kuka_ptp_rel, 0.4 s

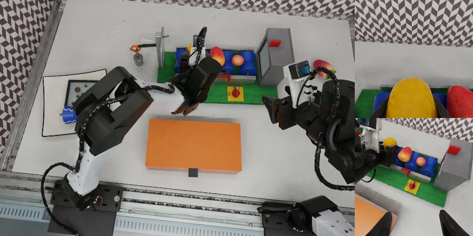R joints 22 54 46 -30 -5 -4, 281 -178 221, 70 37 -61, 46 -89 0, 62. L joints -43 122 66 31 -45 -18, 465 31 98, 95 8 -31, 8 -100 0, 47. Camera -11 50 799, 33 2 -94, 10 -99 1

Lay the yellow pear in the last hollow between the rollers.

R: GRIP(62.2)
L: PTP_REL {A1 -0.03, A2 0.09, A3 -0.07, A4 0.46, A5 -0.13, A6 0.28}
L: GRIP(57.7)
